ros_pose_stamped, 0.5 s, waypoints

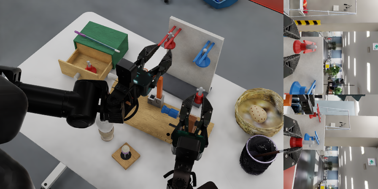R 530 -144 230, 93 34 11, 34 -94 0, 19. L 630 37 224, 100 5 5, 5 -100 0, 33. Camera 18 -325 967, 47 34 -81, 59 -81 0
right_pose: {position: {x: 0.5296, y: -0.1440, z: 0.2303}, orientation: {x: -0.656, y: -0.116, z: -0.735, w: 0.129}}
right_gripper: {position: 0.0192}
left_pose: {position: {x: 0.6296, y: 0.0374, z: 0.2244}, orientation: {x: -0.688, y: -0.016, z: -0.725, w: 0.017}}
left_gripper: {position: 0.0334}

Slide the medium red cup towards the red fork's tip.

right_pose: {position: {x: 0.5297, y: -0.1443, z: 0.2300}, orientation: {x: -0.657, y: -0.115, z: -0.734, w: 0.128}}
right_gripper: {position: 0.0000}
left_pose: {position: {x: 0.6628, y: 0.0387, z: 0.2272}, orientation: {x: -0.688, y: -0.016, z: -0.726, w: 0.017}}
left_gripper: {position: 0.0345}
